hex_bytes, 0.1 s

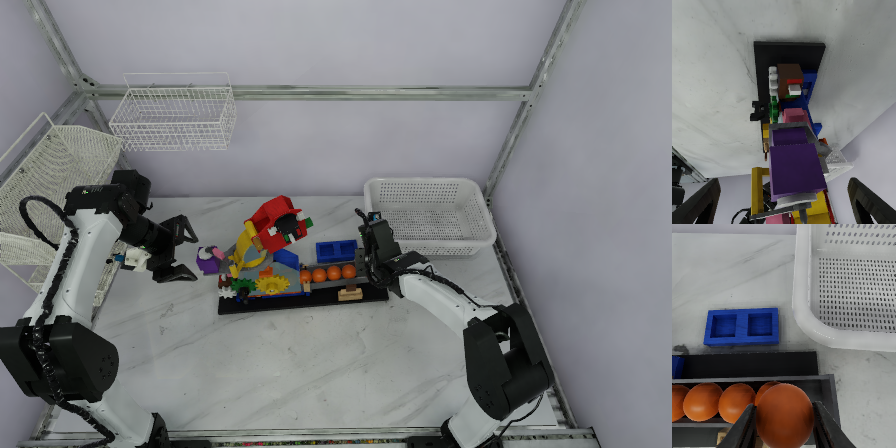R 99 757 537, -7 73 68, 100 1 10, 39. L -304 657 458, 41 89 19, -18 -13 98, 90. Camera 891, 1 76 65, 100 -1 0

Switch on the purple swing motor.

8008008008008008009E87FF7F380A80B8017FE09A
